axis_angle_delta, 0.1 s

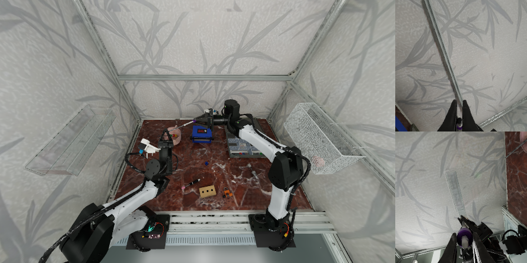R 415 65 325, 6 99 -10, -25 -8 -97, 17. L 335 210 338, 93 8 36, -33 -27 91, 5. Camera -45 55 798, 63 1 -77, 0 -100 -1

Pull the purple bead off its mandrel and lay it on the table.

right position: 0.1 0.0 -0.6; rotation: -0.10 0.15 -0.98 0.5; gripper: 0.0
left position: 0.0 0.0 -0.2; rotation: 0.73 0.65 -0.20 0.7; gripper: 0.0
